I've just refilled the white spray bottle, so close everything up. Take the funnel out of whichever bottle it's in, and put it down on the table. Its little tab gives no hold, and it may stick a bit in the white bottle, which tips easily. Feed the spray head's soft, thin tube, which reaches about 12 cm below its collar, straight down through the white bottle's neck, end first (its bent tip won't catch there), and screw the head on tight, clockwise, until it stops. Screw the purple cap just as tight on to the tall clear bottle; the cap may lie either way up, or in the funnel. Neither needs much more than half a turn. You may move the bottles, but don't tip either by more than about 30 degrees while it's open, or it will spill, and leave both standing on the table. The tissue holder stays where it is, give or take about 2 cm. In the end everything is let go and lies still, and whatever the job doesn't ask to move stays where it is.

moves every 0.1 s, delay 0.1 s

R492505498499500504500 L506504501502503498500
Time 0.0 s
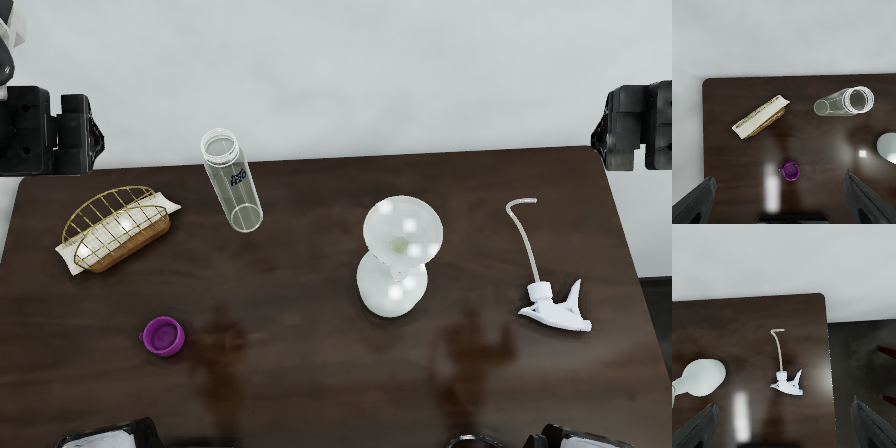C565 R567598320501587549600499500092 L429599319500588548600499502092

R483510496497500508500 L512507502504506496500
R465519491494502518460 L529517500509514492474
R448524486491503526460 L545521497513522488474
R437527481488505531466 L557526492516529485487
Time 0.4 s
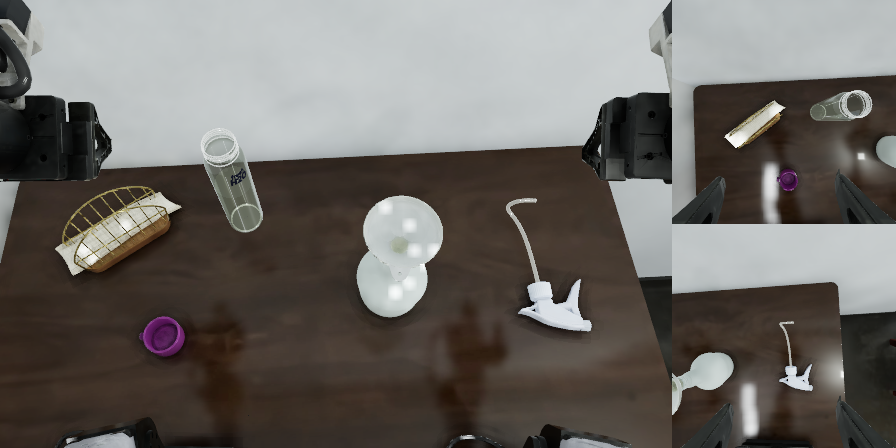C565 R559606317491591540600510500053 L434605321508584554600495494067

R432526480485507533483 L562528492517532483500
R431525479482509532492 L564531492516534483500
R432525480479511531500 L565532491516535482500
R444518484482511526500 L565531489516536482500
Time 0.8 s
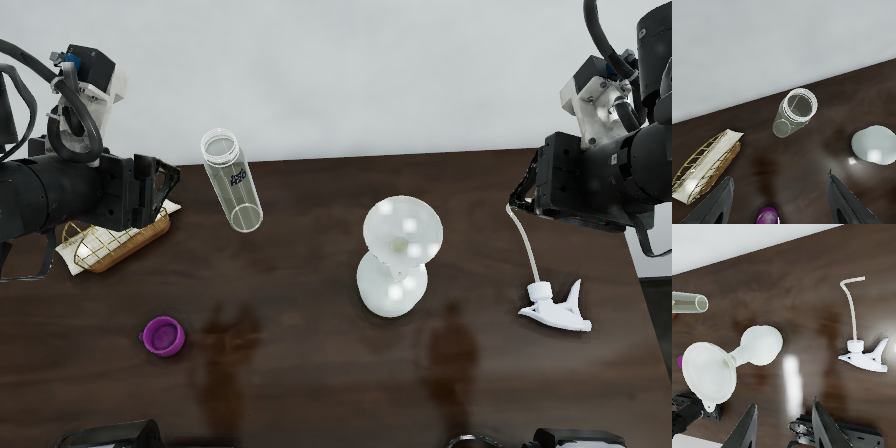C565 R539618310467592521593536491037 L451617322536569563591486462066

R455511486484510521500 L565530486515536483500
R472503492490508514500 L564527485515536483500
R483498496495505510500 L562526484514536483500
R491496499498504506500 L560527483513536484500
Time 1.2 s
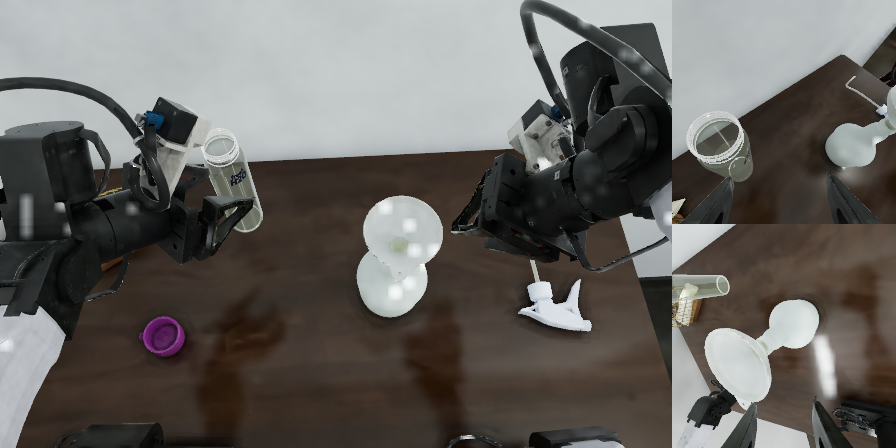C565 R530622307456589512587546479037 L468626323563551559574486434066

R493496500499502505500 L559531482511537485500
R494496500500501504500 L557533477510537485500
R495496500500501503500 L555534473510537486500
R495496500501500503500 L547532465508534487500
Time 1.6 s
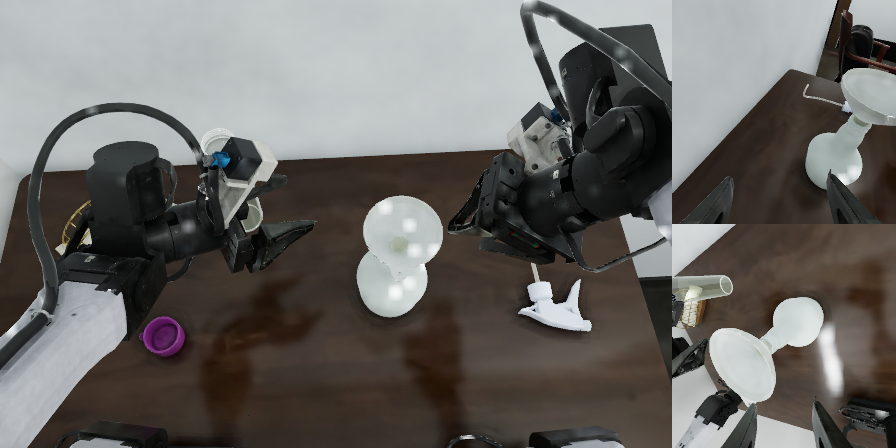C565 R530621306455588512585547477037 L489637322589528537539496408066

R495496500 L538530461506531489500
R495496500 L523520466502522493500
R495496500 L513512474499515496500
R495496500 L506502483500509497500
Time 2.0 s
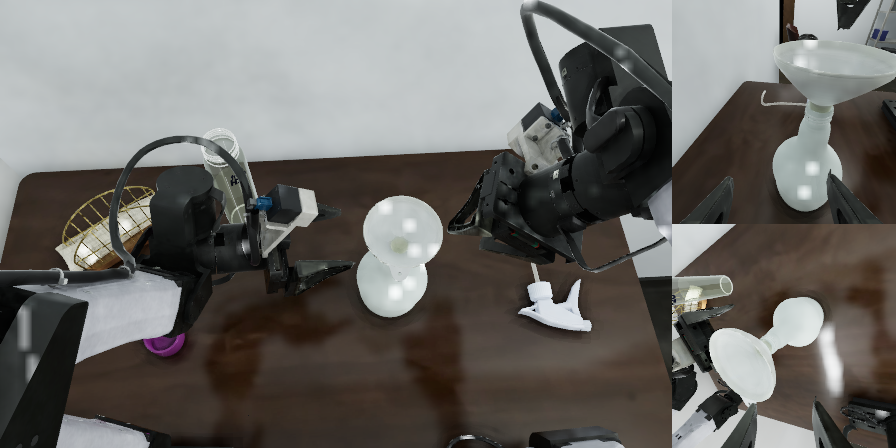C565 R529621306454588512585547477037 L499645315597519517517498401066

R496497500 L503500488501507498500
R497497500 L502501490500505498500
R499498499 L502501491500504499500
L501502492499504499500
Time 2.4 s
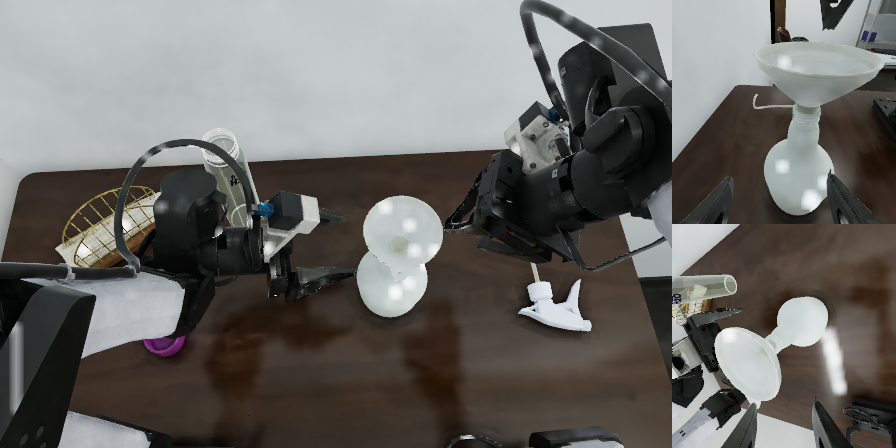C565 R529621307453587512584549477037 L499645314597518514515500401066

L501501492499504499500
L501501492499504499500
L501502493499503499500
L501502493499503499500
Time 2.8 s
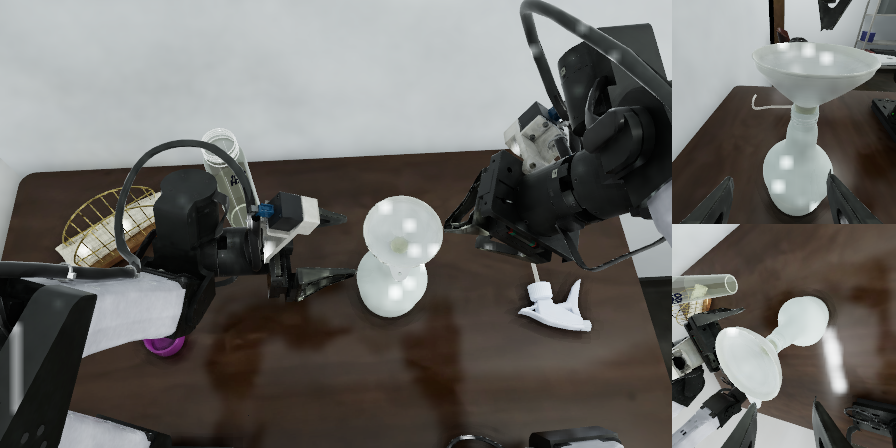C565 R528621306452587512584549477037 L500645313598517514514500401066

L501502493499503499500
L501501493499503499500
L501501493499503499500
L501501493499503499500
L501501493499503499500
L501501493499503499500
L501501493499503499500
